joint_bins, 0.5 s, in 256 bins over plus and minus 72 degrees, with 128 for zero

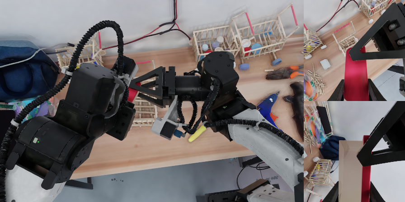R joints 20 81 39 33 -60 -98, 285 31 250, 16 98 -7, -1 7 100, 40. L joints -33 68 75 -62 2 0, 245 63 265, 47 -34 -81, -56 -83 3, 34. Camera 53 24 816, 33 -4 -94, -13 -99 0

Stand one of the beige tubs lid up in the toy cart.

128 128 128 128 128 128 94 128 128 128 129 128 128 79
